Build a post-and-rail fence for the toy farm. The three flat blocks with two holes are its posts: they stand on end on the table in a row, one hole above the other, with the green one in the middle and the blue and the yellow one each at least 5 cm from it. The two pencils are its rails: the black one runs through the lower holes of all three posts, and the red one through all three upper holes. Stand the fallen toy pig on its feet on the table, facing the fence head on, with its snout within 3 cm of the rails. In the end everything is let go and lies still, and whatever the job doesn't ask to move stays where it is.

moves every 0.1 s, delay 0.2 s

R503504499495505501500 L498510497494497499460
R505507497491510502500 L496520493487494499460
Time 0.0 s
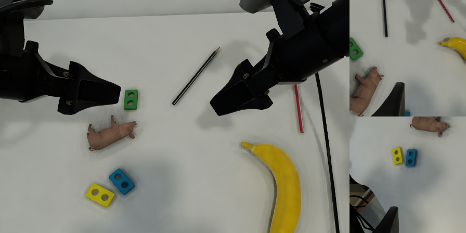C557 R517596322434575500552545573100 L472593323568567531569456443100

R508510496482521504500 L494533489475486497460
R509510496476530507500 L492541485465479496466
R509508497472537509500 L491544484459474497479
R508506499471539511500 L491543483457471498493
R508505500471539511500 L492542483457470500500
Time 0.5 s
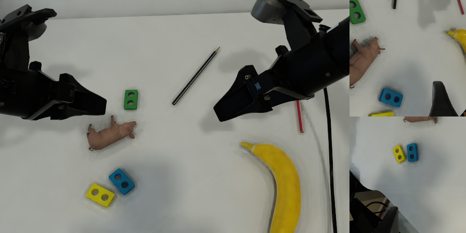C557 R520601319432573498564560547100 L470603320565572523575442470037

R508504500470539511500 L493541482457469501500
R508504500470539512500 L493540482457469503500
R508504500469539512500 L493540481457469505500
R508505500469539513500 L494540481458470507500
R508505500469539513500 L494540480459470510500
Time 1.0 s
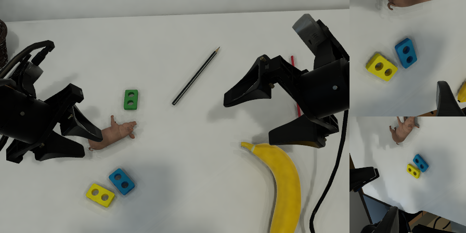C557 R523605318426567506566574486100 L466618316559580508574442534033

R509505500469538514500 L495537481463474511500
R509505501468537514500 L495533483467477511500
R509505501468537515500 L496525487476484509500
R509506500468537516500 L498519491482490506500
R509506500468537517500 L500510495490496503500
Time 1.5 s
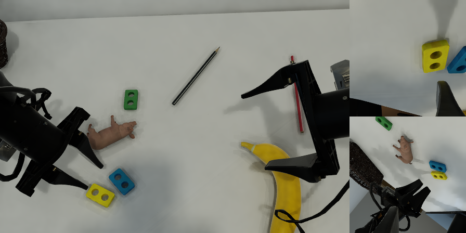C557 R526609316422561518530560426100 L463634310550585485553483583033

R509506500468536517500 L501503496495499501500
R509506501468536518500 L501499497
R510507500467535518500 L501499497
R510508500467535519500 L501499497
R510509500468534519500 L502499497
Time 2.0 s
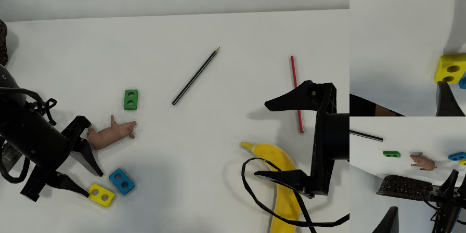C557 R530613314423556531472514405100 L462639308547585478545498589033

R509508500471531518500 L501499498
R508508500475527516500 L501499499
R506507501481520512500
R505506501486515508500
R504503501492509505500
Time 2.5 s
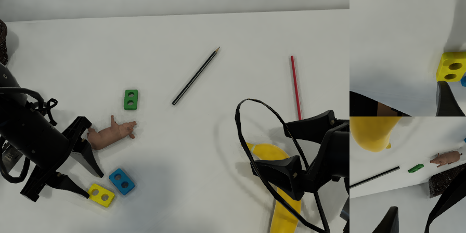C557 R533618313426554540438468429100 L462639307547585477546499589033

R502502501496505503500
R501500501498502502500
hold
hold
hold
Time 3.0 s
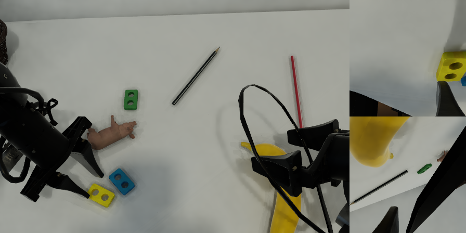C557 R534619313427555542433459438100 L462639307547585477546499589033

hold
hold
hold
hold
L500505499
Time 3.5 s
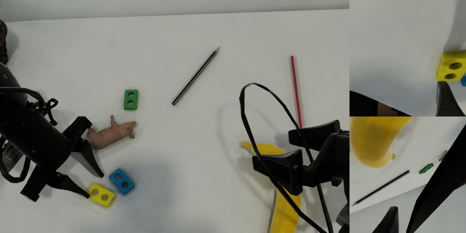C557 R534619313428555542433458439100 L462639307547585476546499589033

L500510499
L500515499
L500519499
L500518499
L501515500
L501510500
L501506500
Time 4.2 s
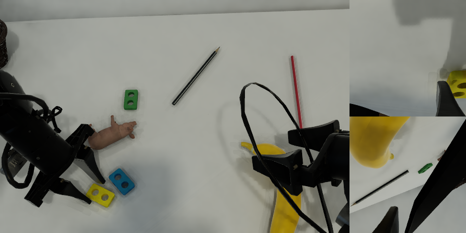C557 R534619313427554542433458439100 L462644306547585475546501589033

L501504500
L500503500
L500503500
L500503500
L500503500
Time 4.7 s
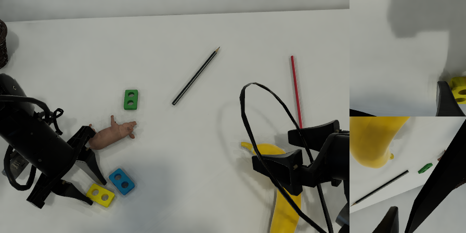C557 R534619313427554542433458439100 L462645307547585475546500589033

L500503500
L500503499
L500502499500500500466
L500501499500500500466
L500501500500500500476
L500501500500500500476
L500502500500500500476
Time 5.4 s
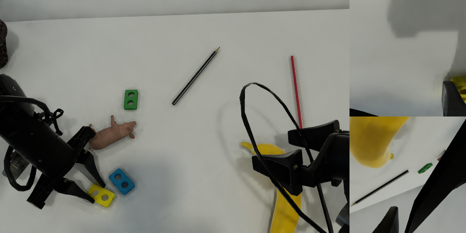C557 R534619313427554542433458439100 L463645306548584475546500589024

hold
L501493501504502501490
L503484502507503501490
L510477508518512503490
L516473513527520506490
L521474519533527508490
L524477523536530508490
L527478528537531508490
L530478532539532507490
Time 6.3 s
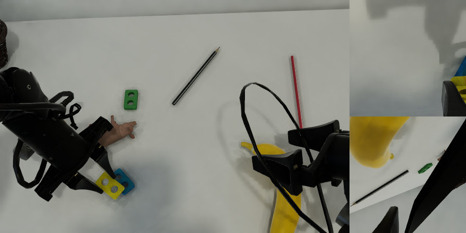C557 R534619313427554542433458439100 L469639309538592490566481573024

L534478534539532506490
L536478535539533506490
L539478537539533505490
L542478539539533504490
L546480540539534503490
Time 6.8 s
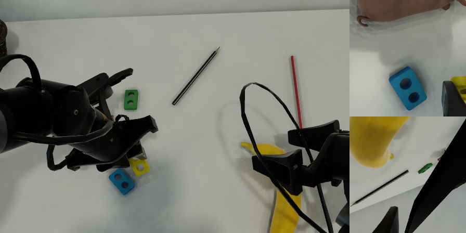C557 R534619313427554542433458439100 L481634319530593521591465521024

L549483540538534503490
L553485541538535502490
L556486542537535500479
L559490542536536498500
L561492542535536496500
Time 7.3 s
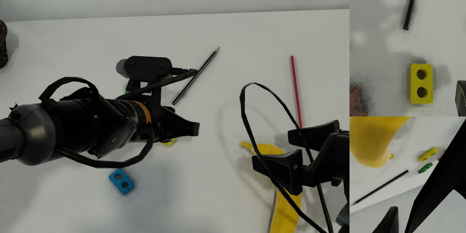C557 R534619313427554542433458439100 L499632334542578547589475461001

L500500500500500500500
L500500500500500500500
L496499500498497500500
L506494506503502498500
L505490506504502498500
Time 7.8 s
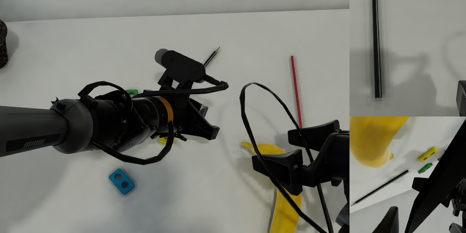C557 R534619313427554542433458439100 L509634341553569550577486437000

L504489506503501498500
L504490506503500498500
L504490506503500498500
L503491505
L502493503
